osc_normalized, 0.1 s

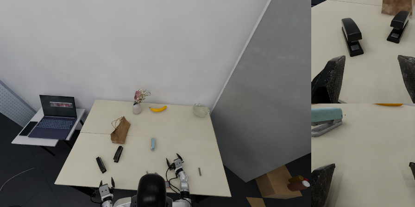R 341 -136 25, 89 42 -18, 44 -90 9, 82. L 144 299 75, 90 37 -25, 38 -93 -1, 57. Camera -59 -4 1057, 68 2 -74, 5 -100 2

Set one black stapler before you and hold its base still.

[0.000, 0.000, 0.000, 0.000, 0.000, 0.000, -1.00, 0.017, 0.030, -0.011, -0.021, 0.033, 0.070, -0.37]
